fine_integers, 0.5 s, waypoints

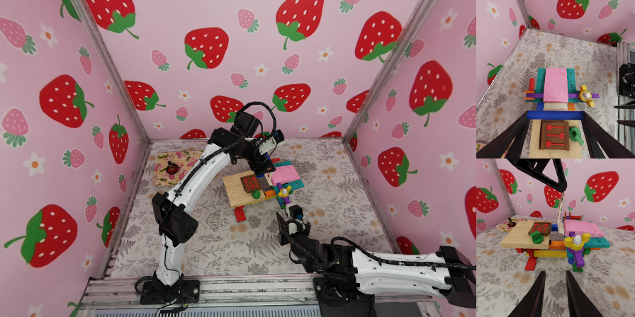R 198 -90 202, 92 28 -26, 29 -96 0, 32. L 361 -47 295, 19 -67 -72, -96 -28 0, 74. Camera -107 71 893, 63 -1 -78, -2 -100 0
19787,-9013,20231,-23419,-3518,-17879,3173,36122,-4747,29485,20466,-15309,8252,7448

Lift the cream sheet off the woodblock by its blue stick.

19779,-9006,20231,-23410,-3490,-17882,3248,36197,-4775,28171,20645,-15470,8023,6876
